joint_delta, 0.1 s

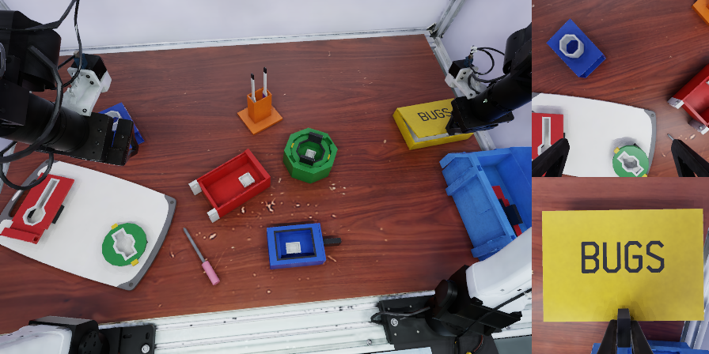R joints -24 106 78 -51 -7 -30, 364 -440 69, 22 3 -97, 11 -99 0, 10. L joints -10 79 74 -62 1 5, 309 249 187, 37 -7 -92, -26 -97 -3, 95. Camera 10 11 617, 44 -5 -90, -9 -100 0

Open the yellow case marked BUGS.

R517536578380544522495 L500500500500500500501
